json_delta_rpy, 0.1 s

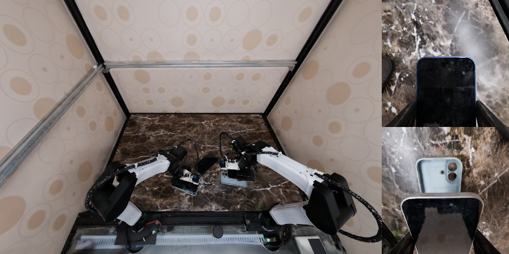R 212 -202 89, -1 0 -100, 99 -17 -1, 71. L 180 76 43, -18 -45 -87, -92 40 -1, 71. Camera -60 61 798, 64 -1 -77, -1 -100 1

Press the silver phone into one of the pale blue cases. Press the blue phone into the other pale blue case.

{"right": {"grip": 0.32}, "left": {"grip": 0.32}}
